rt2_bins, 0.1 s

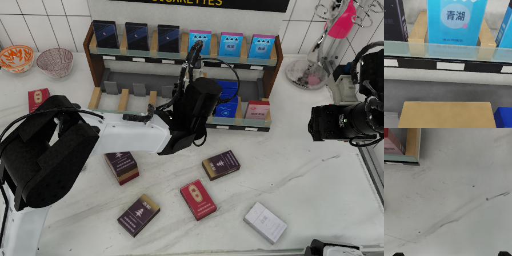R 263 -334 220, 50 -2 -86, -2 -100 1, 68. L 439 -61 172, 96 -10 -28, -9 -99 7, 49. Camera -120 3 742, 59 -7 -80, -5 -100 5

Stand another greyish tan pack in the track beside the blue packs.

0 128 128 128 128 128 128 66 129 128 122 131 130 128 148
